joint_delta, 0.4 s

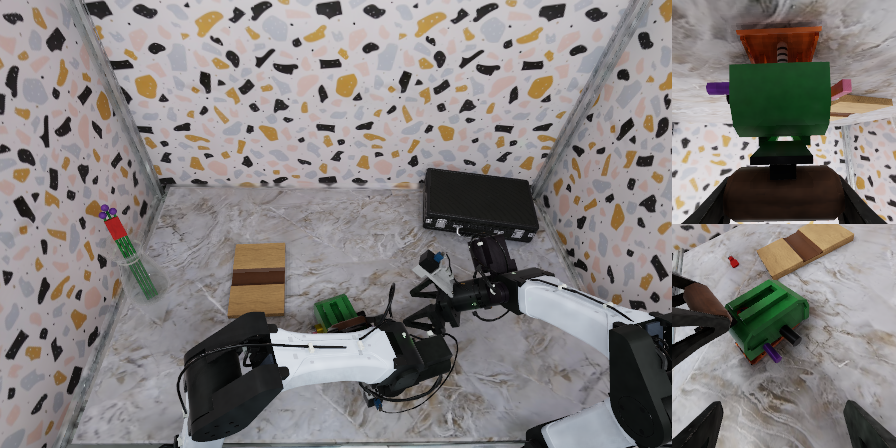R joints 16 86 47 -21 -49 -35, 281 -103 123, 14 81 -57, 91 -33 -25, 87. L joints -72 109 77 -62 -50 87, 233 33 122, 72 27 -64, -34 94 1, 72. Camera -136 88 848, 66 -4 -75, -2 -100 3

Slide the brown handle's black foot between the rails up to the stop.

R500500500500500500499 L510499489520499515460
